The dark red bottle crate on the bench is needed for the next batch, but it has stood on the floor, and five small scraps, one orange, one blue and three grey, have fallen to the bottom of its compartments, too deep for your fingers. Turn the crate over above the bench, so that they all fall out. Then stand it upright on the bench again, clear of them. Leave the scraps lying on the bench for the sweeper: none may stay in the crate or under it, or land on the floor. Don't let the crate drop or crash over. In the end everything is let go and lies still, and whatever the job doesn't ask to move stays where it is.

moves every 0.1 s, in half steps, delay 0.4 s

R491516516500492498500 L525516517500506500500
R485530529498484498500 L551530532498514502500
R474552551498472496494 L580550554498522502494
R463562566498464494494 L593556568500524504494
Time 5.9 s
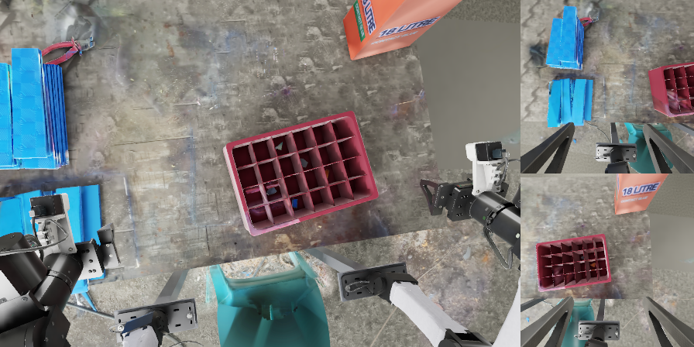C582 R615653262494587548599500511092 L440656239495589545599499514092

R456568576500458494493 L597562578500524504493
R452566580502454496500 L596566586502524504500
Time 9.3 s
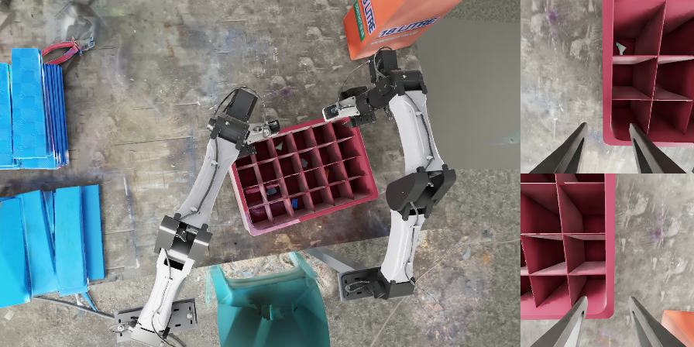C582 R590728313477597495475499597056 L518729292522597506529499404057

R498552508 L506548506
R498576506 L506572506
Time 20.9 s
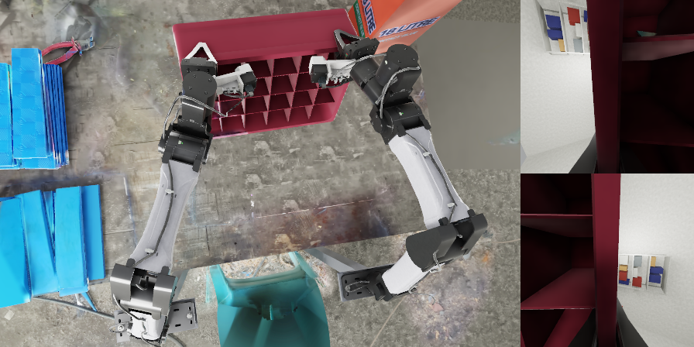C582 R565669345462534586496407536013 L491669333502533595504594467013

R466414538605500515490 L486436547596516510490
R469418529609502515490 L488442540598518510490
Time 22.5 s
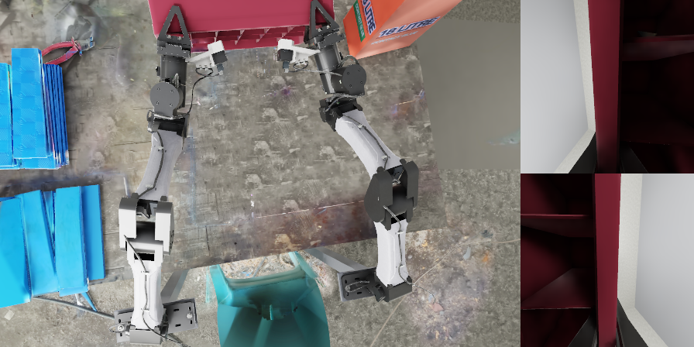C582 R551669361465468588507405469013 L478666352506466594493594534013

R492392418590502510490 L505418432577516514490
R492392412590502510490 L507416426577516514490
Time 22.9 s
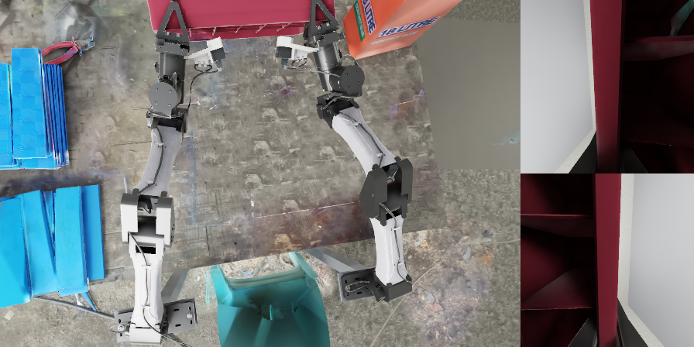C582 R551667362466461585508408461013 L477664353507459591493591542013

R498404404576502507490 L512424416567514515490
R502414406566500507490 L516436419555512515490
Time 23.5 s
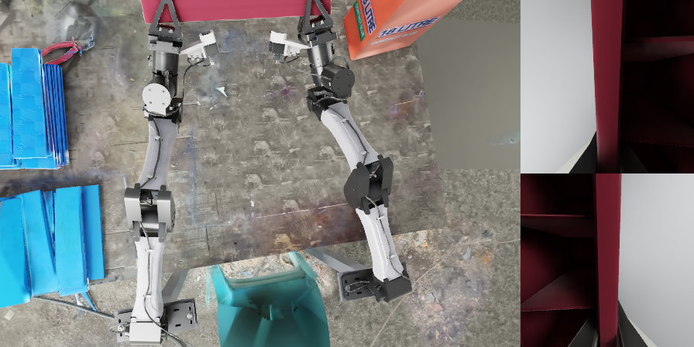C582 R548663363468443576509419442013 L474661355509442581493581559013

R506426418554500506490 L521444427547510514490
R509428424550498506490 L521446431543510514490
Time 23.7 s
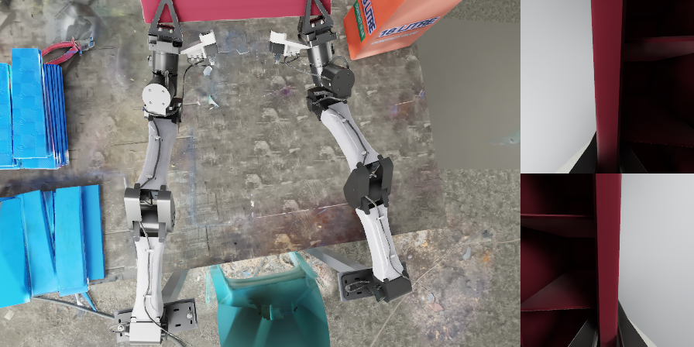C582 R548663362468443575509419442013 L474661355509442581493580559013

R511436430546498506490 L525452437538510512490
R513442439540498506490 L527458445532510511490
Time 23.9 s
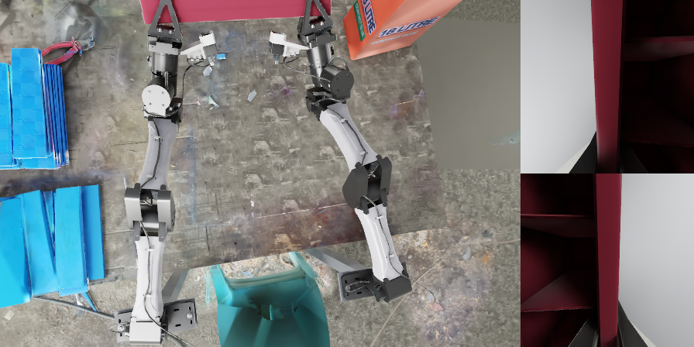C582 R547662361468440574509421440013 L474661354509439579493579561013

R514450447534498506490 L526466453528508511490
R512460457528498505490 L524474463522508511490
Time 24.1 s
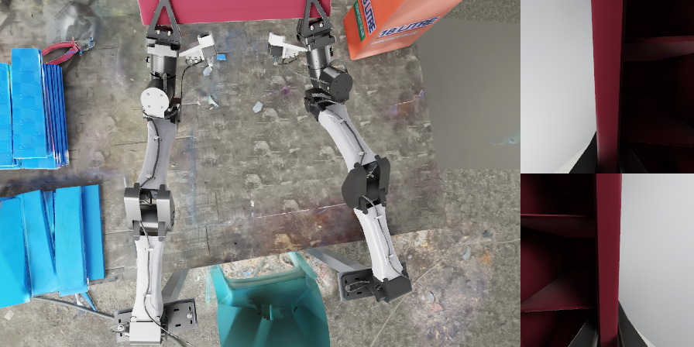C582 R547661360468437571509424436013 L473659352510436576493576565013

R512470466520498503490 L523484473514508511490
R511478476514498503490 L523494483508508508490
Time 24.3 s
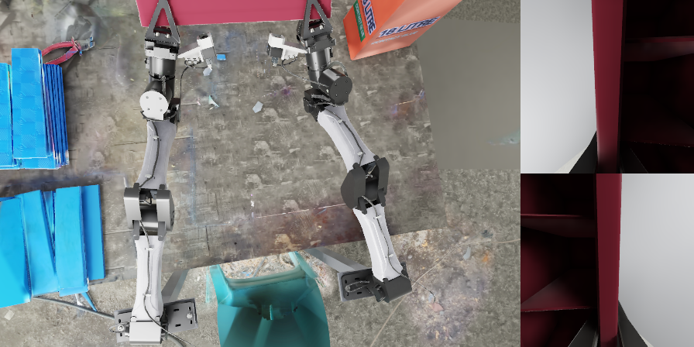C582 R546659358469434569509426433013 L473658351510433574493574567013

R509486486508498502490 L520502493502508508490
R504494492 L520508503498506508490
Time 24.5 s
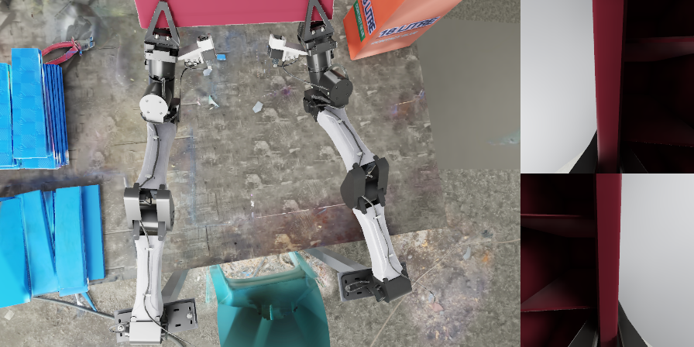C582 R547657356469430565509430429013 L473655349511430570493570571013

L520512509494506508490
L520512511494508508490
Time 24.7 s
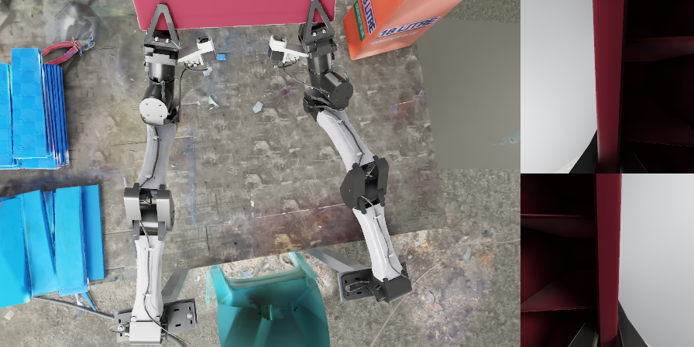C582 R547654353469426560510435425013 L473652346511425565492565576013

L518512511494506508490
R500494500 L516512509494506506490
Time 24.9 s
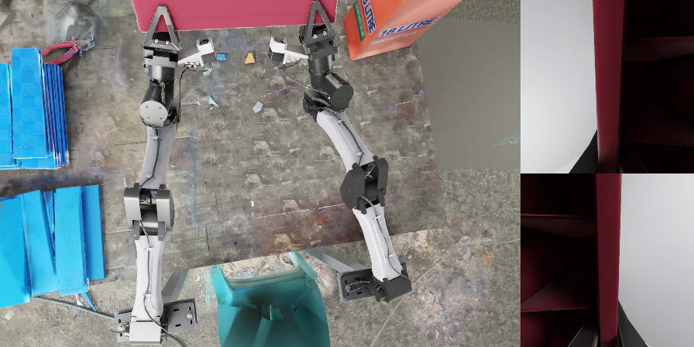C582 R547653352470424558510437423013 L473651344512423563492563577013

R498492500 L516510509494506506490
R496488498 L514508507496506504490
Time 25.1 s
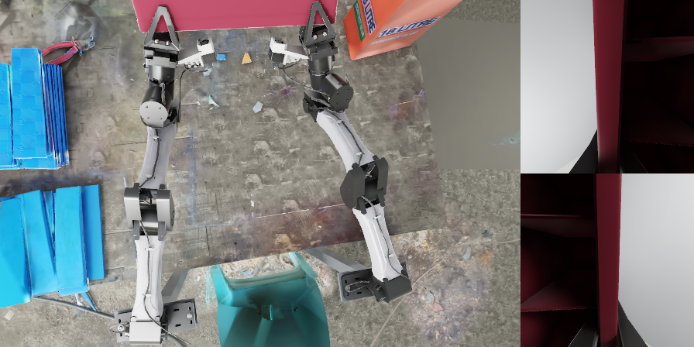C582 R547653351470424558510437423013 L474651344512423563492563578013

R496484498 L514506505496506504490
R496484496 L512504503498506504490
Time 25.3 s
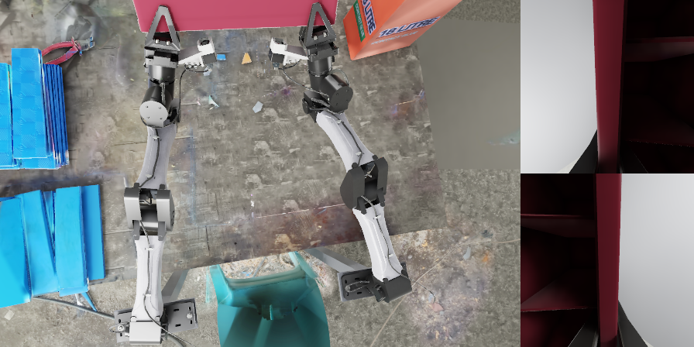C582 R548654352471424558511437423013 L474652344513424564492563577013

R494484496 L512504503498506504490
R494484496 L512504503498506504490
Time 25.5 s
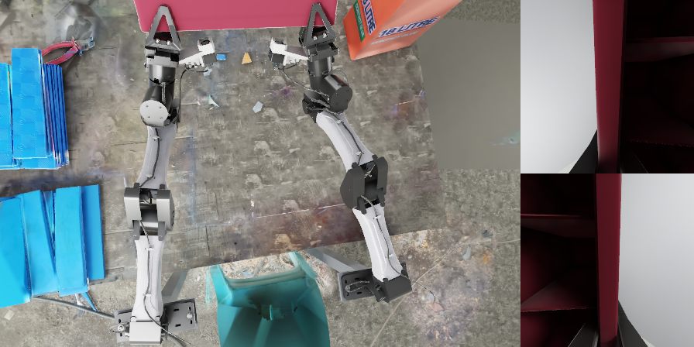C582 R548655352471425559511436424013 L474652345513424564492564577013

R496484496 L512504503498506504490
R494484494 L512504501498506504490
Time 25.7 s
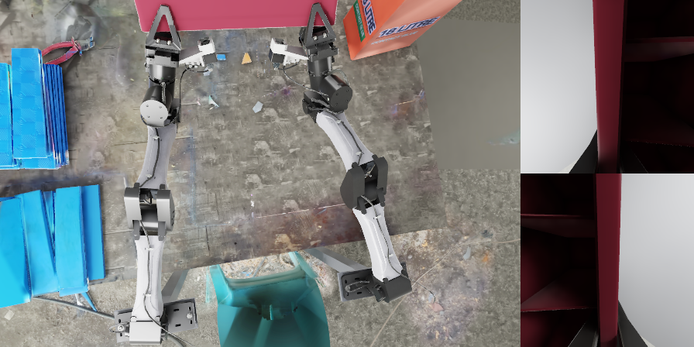C582 R548655352471425559511436424013 L474652345513425564492564576013

R494482494 L512502501500506504490
R494482492506496498490 L512502499500506504490
R494482492506496498490 L512500497500506504490
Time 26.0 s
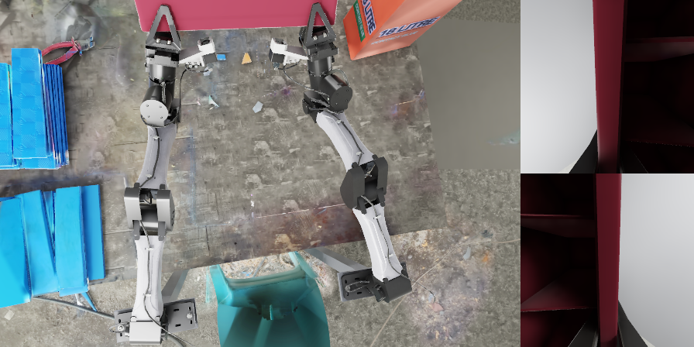C582 R548655352471425560511436424013 L474653345513425565492564576013

R494480490506496498490 L512500497502506504490
R495480488506496498490 L510498494502506504490
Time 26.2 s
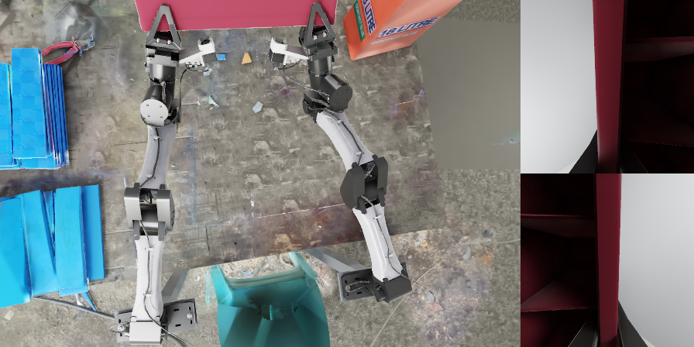C582 R548656353471426560511435425013 L474653345513425565492565576013

R497480488506496498490 L510498494502506506490
R494490494494496498490 L508508500488506503490
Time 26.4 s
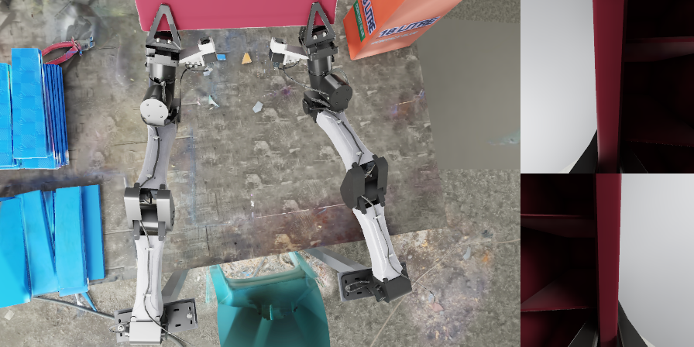C582 R548656353471426561511435425013 L474653346513426566492565575013

R492498502480496495490 L508516506474506501490
R492506500462498494490 L508518506456508500490
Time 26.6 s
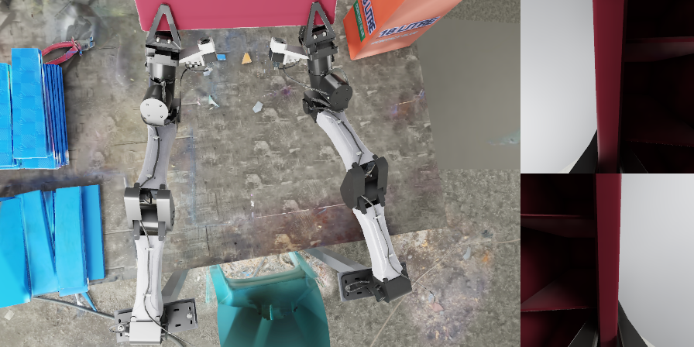C582 R548656353471426561511434425013 L474653346513426566492565575013

R496496492454500498490 L510502500450508502490
R501480478450502500490 L510478490446510504490
R501460470450504500490 L509458480448510504490
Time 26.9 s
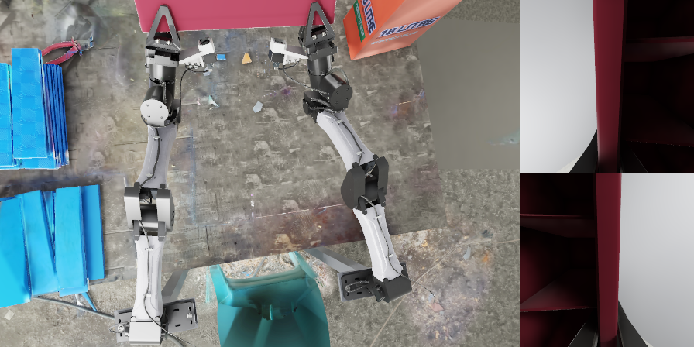C582 R547656353470427561510434426013 L474654346512426566492566575013

R502446462452504500490 L509442472448510502490
R500444460450502500490 L508440466448510502490
